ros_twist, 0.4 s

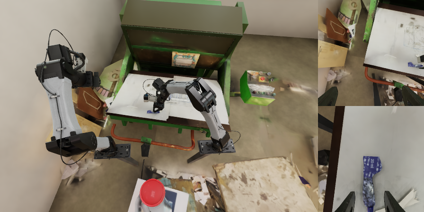R 283 53 140, -23 46 -86, 95 -8 -30, 41. L 277 357 479, 48 0 -88, 1 -100 0, 92. Camera -149 30 1021, 46 -1 -89, -4 -100 -1

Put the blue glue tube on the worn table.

right_twist: {linear: {x: -0.003, y: 0.001, z: -0.011}, angular: {x: 0.00, y: 0.00, z: 0.00}}
right_gripper: {position: 0.042}
left_twist: {linear: {x: 0.000, y: 0.000, z: 0.000}, angular: {x: 0.00, y: 0.00, z: 0.00}}
left_gripper: {position: 0.092}
